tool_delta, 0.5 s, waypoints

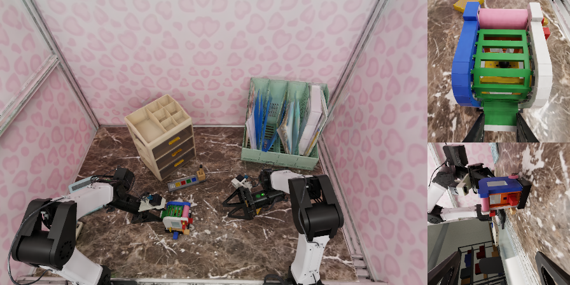R 46 794 345, -95 22 -23, 23 97 -1, 95. L -204 834 343, 76 65 -7, -9 0 -100, 35. Camera 912, -1 77 63, 100 1 0

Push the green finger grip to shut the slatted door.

R500500500500500500501 L504501496500500500497
